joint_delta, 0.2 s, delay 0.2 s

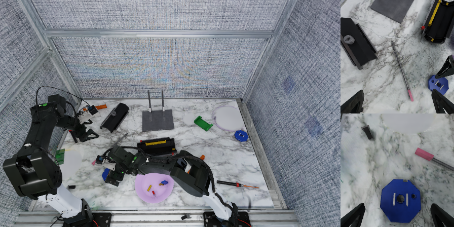R joints 66 126 90 -9 -13 -12, 204 236 59, 8 71 -70, 99 -12 -1, 95. L joints 16 98 92 -72 32 68, 359 316 200, 31 -46 -83, -83 -56 0, 94. Camera -126 -51 887, 65 -1 -76, -1 -100 1

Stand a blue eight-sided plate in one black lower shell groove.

R499503495506518507501 L500500500500500500501
